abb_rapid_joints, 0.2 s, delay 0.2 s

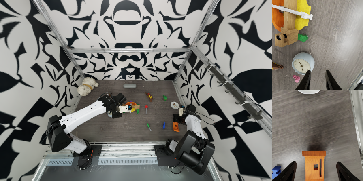R joints -35 72 40 -42 -4 -17, 207 -431 56, 26 -10 -96, -28 -96 2, 72. L joints -46 94 79 -64 -4 34, 238 78 140, 16 -6 -99, -97 -21 -15, 25. Camera -54 -57 801, 63 -1 -78, -1 -100 1
T_ROB_R: MoveAbsJ [-34.9,72.0,39.7,-42.2,-3.8,-17.4], vmax, fine, tool0;
T_ROB_R: g_MoveTo 72.0;
T_ROB_L: MoveAbsJ [-45.8,93.9,79.3,-63.8,-4.5,33.8], vmax, fine, tool0;
T_ROB_L: g_MoveTo 25.1;

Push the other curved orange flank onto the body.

T_ROB_R: MoveAbsJ [-34.9,72.7,39.4,-43.0,-4.5,-17.2], vmax, fine, tool0;
T_ROB_R: g_MoveTo 73.0;
T_ROB_L: MoveAbsJ [-43.8,94.9,78.8,-61.0,5.5,14.6], vmax, fine, tool0;
